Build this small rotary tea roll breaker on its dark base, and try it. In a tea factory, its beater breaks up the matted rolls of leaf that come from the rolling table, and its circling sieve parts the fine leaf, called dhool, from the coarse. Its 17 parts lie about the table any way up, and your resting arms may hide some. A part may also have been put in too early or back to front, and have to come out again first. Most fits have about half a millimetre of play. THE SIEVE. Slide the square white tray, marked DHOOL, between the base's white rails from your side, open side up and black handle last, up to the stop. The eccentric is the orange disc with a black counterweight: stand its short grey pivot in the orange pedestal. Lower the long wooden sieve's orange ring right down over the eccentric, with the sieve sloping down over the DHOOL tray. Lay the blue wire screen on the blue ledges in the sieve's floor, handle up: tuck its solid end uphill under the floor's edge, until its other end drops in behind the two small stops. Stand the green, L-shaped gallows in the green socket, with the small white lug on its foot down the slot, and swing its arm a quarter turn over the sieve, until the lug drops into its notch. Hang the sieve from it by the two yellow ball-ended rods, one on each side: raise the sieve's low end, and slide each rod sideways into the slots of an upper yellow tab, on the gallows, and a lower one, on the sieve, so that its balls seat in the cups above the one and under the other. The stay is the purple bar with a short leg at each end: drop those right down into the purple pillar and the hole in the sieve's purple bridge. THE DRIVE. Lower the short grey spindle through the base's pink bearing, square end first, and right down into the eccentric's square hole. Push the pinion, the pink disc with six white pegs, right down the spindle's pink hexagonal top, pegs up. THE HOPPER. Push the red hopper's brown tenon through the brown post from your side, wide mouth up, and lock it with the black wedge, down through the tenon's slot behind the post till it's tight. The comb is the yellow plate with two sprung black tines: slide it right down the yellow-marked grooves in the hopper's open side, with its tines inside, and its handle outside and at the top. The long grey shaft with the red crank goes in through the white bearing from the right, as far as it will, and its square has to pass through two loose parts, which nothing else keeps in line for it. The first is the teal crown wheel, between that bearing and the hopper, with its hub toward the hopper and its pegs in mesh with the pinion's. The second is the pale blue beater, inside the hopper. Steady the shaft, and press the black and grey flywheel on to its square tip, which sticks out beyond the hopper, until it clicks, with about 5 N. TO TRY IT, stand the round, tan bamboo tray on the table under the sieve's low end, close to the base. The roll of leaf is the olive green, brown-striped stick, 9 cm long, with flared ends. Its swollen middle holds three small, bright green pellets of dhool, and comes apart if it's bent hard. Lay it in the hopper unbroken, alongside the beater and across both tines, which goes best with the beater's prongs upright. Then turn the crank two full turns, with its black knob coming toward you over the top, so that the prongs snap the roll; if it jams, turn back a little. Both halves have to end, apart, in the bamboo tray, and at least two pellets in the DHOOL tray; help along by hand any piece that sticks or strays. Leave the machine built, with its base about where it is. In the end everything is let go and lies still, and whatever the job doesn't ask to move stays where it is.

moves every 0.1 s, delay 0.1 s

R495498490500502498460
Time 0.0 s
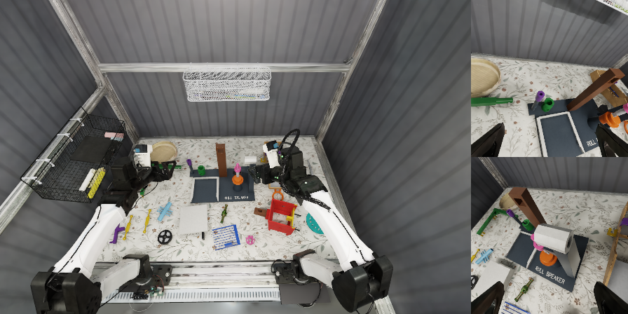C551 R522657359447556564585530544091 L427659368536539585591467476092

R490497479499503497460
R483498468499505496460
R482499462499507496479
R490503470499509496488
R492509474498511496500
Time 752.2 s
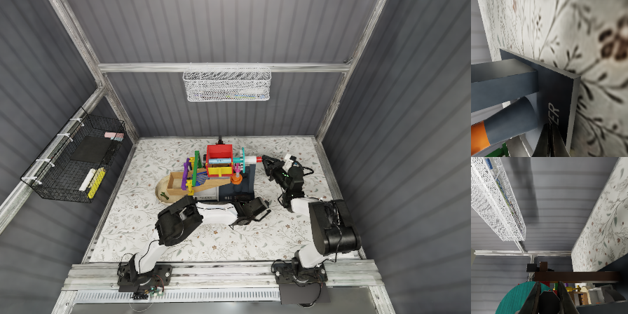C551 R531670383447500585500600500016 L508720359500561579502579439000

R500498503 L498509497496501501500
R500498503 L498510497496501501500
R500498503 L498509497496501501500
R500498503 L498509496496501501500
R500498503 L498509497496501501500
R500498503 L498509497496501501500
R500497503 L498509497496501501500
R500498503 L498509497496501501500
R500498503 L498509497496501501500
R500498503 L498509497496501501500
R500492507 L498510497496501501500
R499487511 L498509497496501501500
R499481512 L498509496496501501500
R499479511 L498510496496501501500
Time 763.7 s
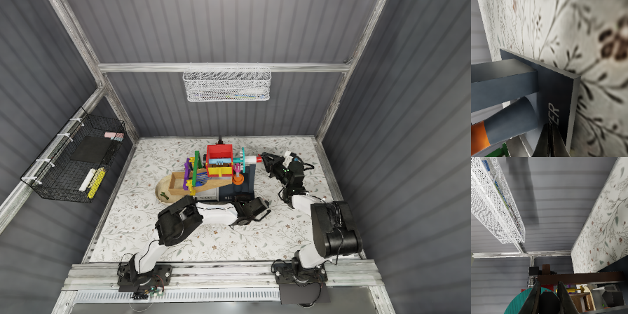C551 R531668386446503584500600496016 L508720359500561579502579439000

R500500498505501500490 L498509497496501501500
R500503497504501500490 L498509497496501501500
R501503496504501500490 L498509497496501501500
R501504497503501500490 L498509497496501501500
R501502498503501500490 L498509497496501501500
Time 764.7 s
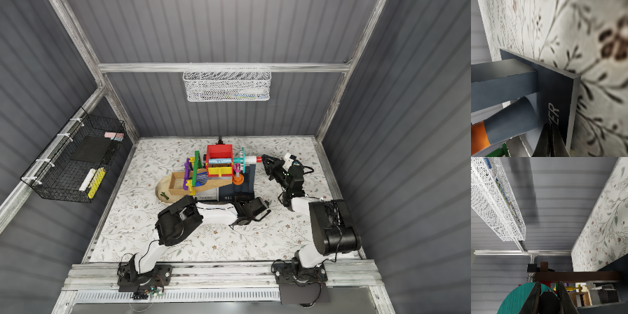C551 R531670384446500584500600499016 L508720359500561579502579439000

L498509497496501501500
L498509497496501501500
L498509497496501501500
L498509497496501501500
L498510497496501501500
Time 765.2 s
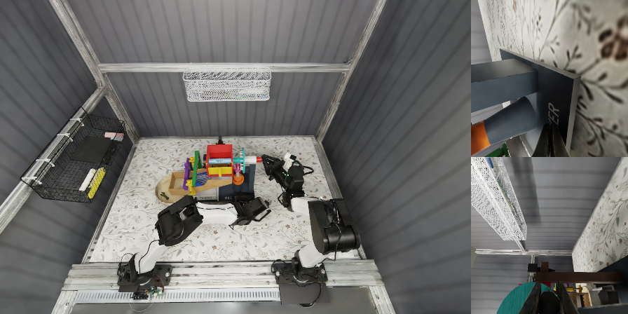C551 R531670384446499584500600501016 L508720359500561579502579439000

L498509497496501501500
L498509497496501501500
L498509497496501501500
R500495504 L498509497496501501500
R500491508 L498510497496501501500
R499485510 L498509497496501501500
R499479512 L498509497496501501500
R499476510 L498509497496501501500
R499474507 L498509497496501501500
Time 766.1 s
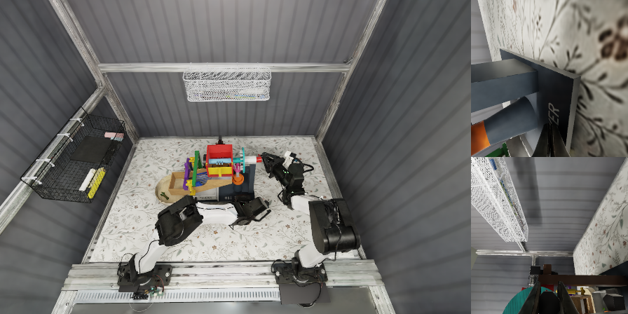C551 R531667386446500584500600500016 L508720359500561579502579439000

R499474507 L498509497496501501500
R500474507503500500490 L498509497496501501500
R500474507505500501490 L498509497496501501500
R499474506507500501490 L498509497496501501500
R500474507507501501490 L498509497496501501500
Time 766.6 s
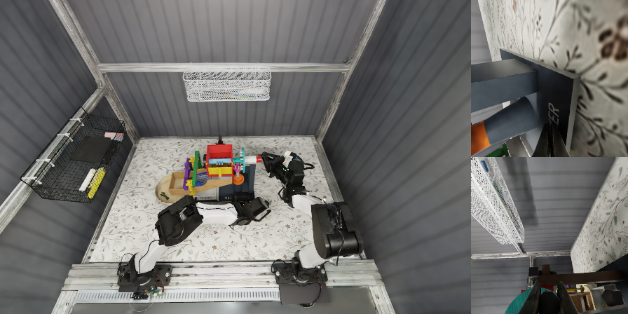C551 R531668386446505584500600494016 L508720359500561579502579439000

R500474507507501501490 L498509497496501501500
R500474506507500501490 L498509497496501501500
R500474506507500501490 L498509497496501501500
R499474506507500501490 L498510496496501501500
R500474507507501501490 L498509497496501501500
R500474507507501501490 L498509497496501501500
R500474506507500501490 L498509497496501501500
R499474506507500501490 L498509497496501501500
R500500500500500500490 L498509497496501501500
L498509497496501501500
L498509497496501501500
L498509497496501501500
L498509497496501501500
L498509497496501501500
L498510497496501501500
L498509497496501501500
L498509497496501501500
L498509497496501501500
L498509497496501501500
R500500500 L498509497496501501500
L498509497496501501500
L498509497496501501500
L498509497496501501500
L498509497496501501500
L498509497496501501500
L498509497496501501500
L498509497496501501500
L498509497496501501500
L498509497496501501500
L498509497496501501500
L498509497496501501500
L498509497496501501500
L498509497496501501500
L498510496496501501500
R500502498502500500490 L498509497496501501500
R500504497504500500490 L498509497496501501500
R500505495505500500490 L498509497496501501500
R500505494505500500490 L498509497496501501500
R500506493504500500490 L498509497496501501500
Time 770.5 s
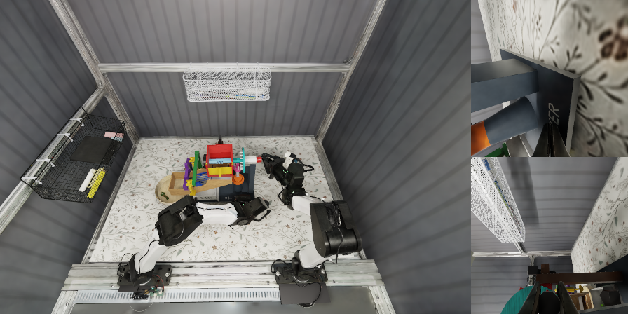C551 R531669384446502584500600498017 L508720359500561579502579439000

R500505494503500500490 L498509497496501501500
R500503496 L498509497496501501500
R500501498 L498509497496501501500
L498509497496501501500
L498509497496501501500
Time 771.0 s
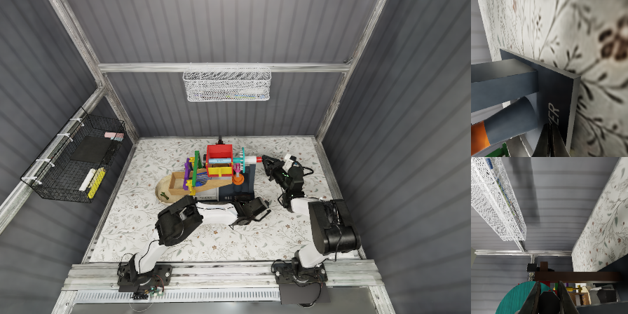C551 R531670383447500585500600500017 L508720359500561579502579439000

L498509497496501501500
L498510497496501501500
L498509497496501501500
L498510497496501501500
L498509497496501501500
L498509497496501501500
L498509496496501501500
L498509497496501501500
L498509497496501501500
R500496505 L498509497496501501500
R500491509 L498510496496501501500
R500484512 L498509497496501501500
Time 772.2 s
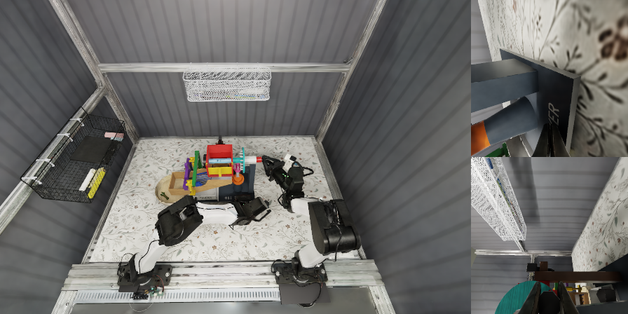C551 R531670383447499585500600500017 L508720359500561579502579439000

R499478515 L498509497496501501500
R499474513 L498510497496501501500
R500472510 L498509497496501501500
R500476507 L498509496496501501500
R500476507 L498509497496501501500
